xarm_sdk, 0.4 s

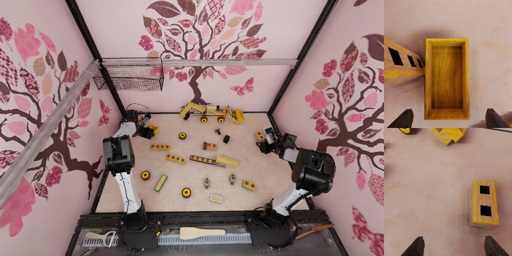R 418 -392 71, 77 26 -59, 33 -94 2, 59. L 511 343 66, 46 -20 -87, -40 -92 1, 72. Camera -123 63 887, 63 -1 -77, -2 -100 0
right.set_servo_cartesian([418.4, -391.7, 71.1, 178.1, -53.8, 20.9])
right.set_gripper_position(538)
left.set_servo_cartesian([510.8, 342.9, 66.4, 179.5, -30.0, -23.1])
left.set_gripper_position(661)

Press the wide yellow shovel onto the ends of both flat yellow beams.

right.set_servo_cartesian([442.3, -419.2, 79.2, 178.6, -59.8, 14.8])
right.set_gripper_position(549)
left.set_servo_cartesian([511.5, 343.0, 67.5, 179.7, -29.9, -23.0])
left.set_gripper_position(655)
